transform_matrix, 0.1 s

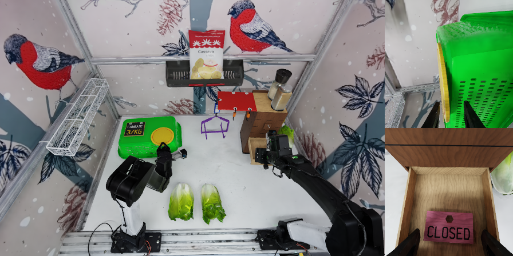R 333 -284 150, 65 -7 -76, -9 -100 1, 79. L 426 222 100, 97 17 -19, -19 -2 -98, 29. Camera -130 67 884, 66 0 -75, -2 -100 -1
right matrix: 0.753 -0.095 0.651 0.333 -0.067 -0.995 -0.067 -0.284 0.655 0.007 -0.756 0.150; gripper: 0.079
left matrix: 0.174 -0.190 0.966 0.426 -0.985 -0.020 0.174 0.222 -0.014 -0.982 -0.190 0.100; gripper: 0.029

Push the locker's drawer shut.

right matrix: 0.751 -0.097 0.653 0.321 -0.063 -0.995 -0.076 -0.282 0.657 0.016 -0.753 0.187; gripper: 0.078
left matrix: 0.174 -0.173 0.969 0.431 -0.985 -0.023 0.173 0.222 -0.008 -0.985 -0.175 0.104; gripper: 0.028
